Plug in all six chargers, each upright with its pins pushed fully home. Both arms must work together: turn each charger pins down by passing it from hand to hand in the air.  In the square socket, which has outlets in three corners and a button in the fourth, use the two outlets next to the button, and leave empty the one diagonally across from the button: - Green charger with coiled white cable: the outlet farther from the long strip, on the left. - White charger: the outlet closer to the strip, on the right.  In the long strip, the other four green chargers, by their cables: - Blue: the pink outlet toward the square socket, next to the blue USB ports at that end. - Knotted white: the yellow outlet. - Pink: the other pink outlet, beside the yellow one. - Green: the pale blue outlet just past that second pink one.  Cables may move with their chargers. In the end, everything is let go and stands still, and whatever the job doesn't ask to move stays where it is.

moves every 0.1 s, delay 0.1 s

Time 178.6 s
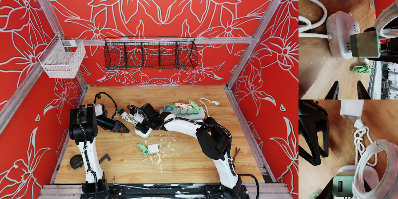C549 R479700369445576533552500585041 L464707362586550485541417461030

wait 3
R501498501
R501499501
R501501500
R501502499
R502503500
R501502501
R500501501
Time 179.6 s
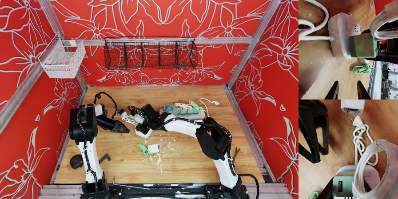C549 R480702368446578532552501586041 L464707362586550485541417461030

R499499502
R499498503
R498496503
R497495503
R498495503
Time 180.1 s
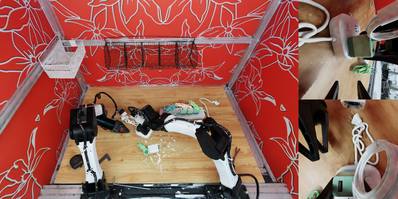C549 R480703368446578532552501586041 L464707362586550485541417461030

R498495504
R498495503
R498495503
R498495503
R498495503
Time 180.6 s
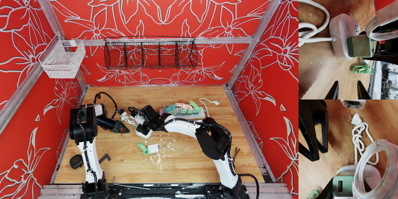C549 R480703368446578532552501586041 L464707362586550485541417461030

R498495503
R498495503
R498496502
R498496502
R499497502
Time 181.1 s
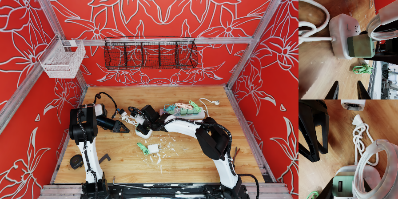C549 R480703368445577532552501586041 L464707362586550485541417461030

R499498502
R499498501
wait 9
R500501502
R499504502
R499505502
R498506503500500499490
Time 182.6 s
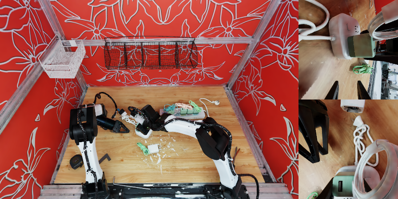C549 R480703369445577533552500585041 L464707362586550485541417461030

R499507503
R499508503499501498490
R499510502
R500512501498500497490
R501514499498500497490
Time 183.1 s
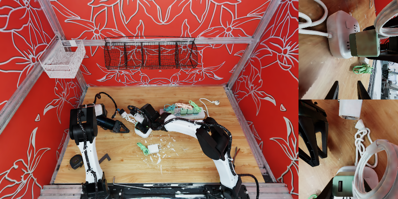C549 R479700370444575535553499585041 L464707362586550485541417461030

R502517498497500497490
R502518498497500496490
R502518498497500497490
R502517498497500497490
R503517497497500497490
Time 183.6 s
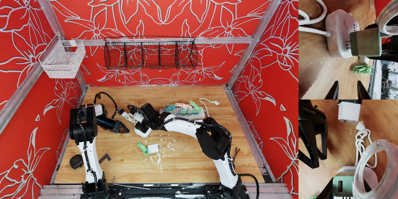C549 R479700371444575536553499585041 L464707362586550485541417461030

R503512497497499497490
R502506497
R502502497
R502502497
R501502497
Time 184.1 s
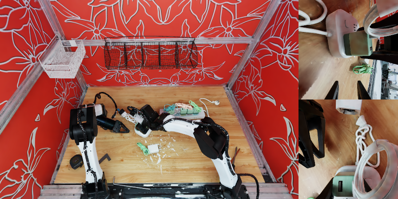C549 R479704370446577535553499585041 L464707362586550485541417461030

R501502498
R501502498
R501502498
R500502498
R500502499
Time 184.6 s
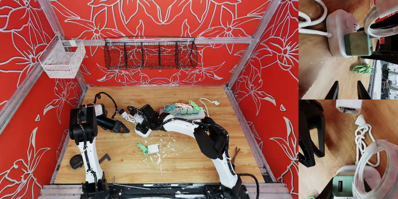C549 R479704370446577534553499585041 L464707362586550485541417461030

R500502499
R501502499
hold
R500502499
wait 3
R500503499
R500504499
R500504499
R500504499
R500504499
R501503499
R500503499
R500503499
R501503499
R501503499
R500503499
R500503499
R501503499
R501503500
R501503500
R502503499
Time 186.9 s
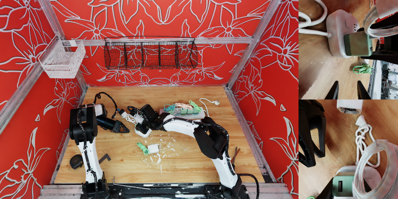C549 R479704370446577534552500585041 L464707362586550485541417461030

R501503499
R501501500500501499524
R501499501500501499524
R501499501500501499522
R500493502
